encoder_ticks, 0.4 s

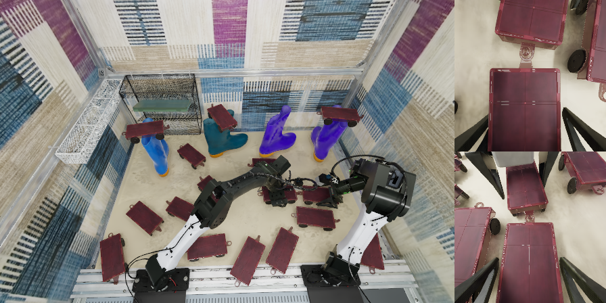R joints -29 118 74 -68 -43 -118, 307 -346 40, 8 73 -68, 99 -15 -5, 92. L joints -53 147 129 -49 17 34, 313 -187 26, -2 -47 -88, -100 0 2, 92. Camera -114 57 879, 63 0 -78, -2 -100 -2
1715,3392,2891,1272,1560,703,92,1445,3719,3512,1486,2238,2430,92

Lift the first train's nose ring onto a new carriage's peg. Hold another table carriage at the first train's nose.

1715,3336,2942,1176,1560,703,93,1445,3715,3532,1489,2234,2427,92
